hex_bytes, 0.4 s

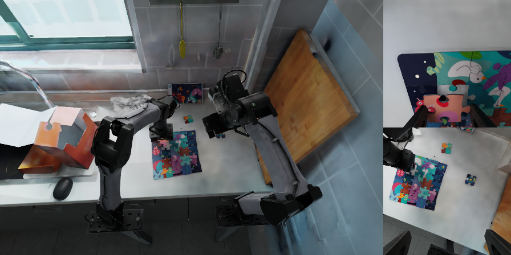R 99 620 414, -19 90 40, 91 1 41, 91. L -128 882 497, -2 100 0, 99 2 11, 52. Camera 919, 1 84 54, 100 -1 0

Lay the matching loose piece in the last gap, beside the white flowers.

8008008008008008000008037FC80E8008008007BC
